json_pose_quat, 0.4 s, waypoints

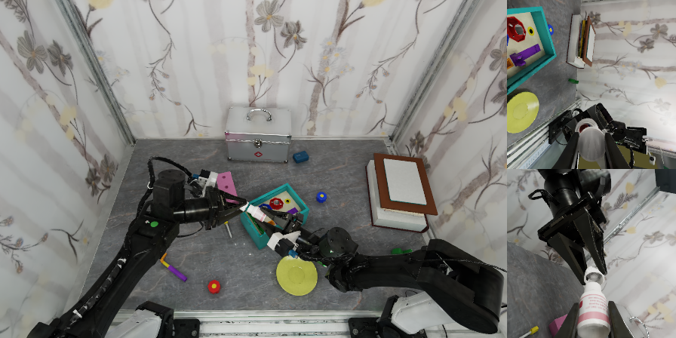R 220 32 260, 47 86 20, 54 -46 70, 28. L 242 88 277, 28 -92 -27, 6 -27 96, 25. Camera -127 59 881, 63 -1 -78, -1 -100 0
{"right": {"position": [0.220, 0.032, 0.260], "rotation": [0.103, -0.375, -0.508, -0.769], "gripper": 0.028}, "left": {"position": [0.242, 0.088, 0.277], "rotation": [0.596, 0.790, 0.112, 0.094], "gripper": 0.025}}

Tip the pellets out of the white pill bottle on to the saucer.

{"right": {"position": [0.228, 0.022, 0.214], "rotation": [0.202, -0.410, -0.614, -0.643], "gripper": 0.000}, "left": {"position": [0.260, 0.120, 0.285], "rotation": [0.591, 0.793, 0.111, 0.094], "gripper": 0.000}}
